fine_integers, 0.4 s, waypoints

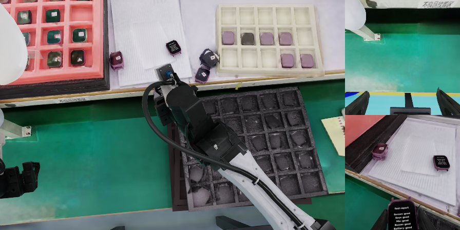R 440 -20 312, 76 35 -54, 41 -91 -3, 39. L 269 347 316, 46 1 -89, 1 -100 0, 92. Camera 175 -21 949, 30 -3 -95, -9 -100 0
43956,-2032,31153,-25274,-5192,-13674,3946,26940,34664,31608,-30438,-193,-7446,9176

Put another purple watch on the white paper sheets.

50808,2571,31684,-24447,-7185,-13383,2842,26952,34664,31619,-30435,-194,-7456,9180
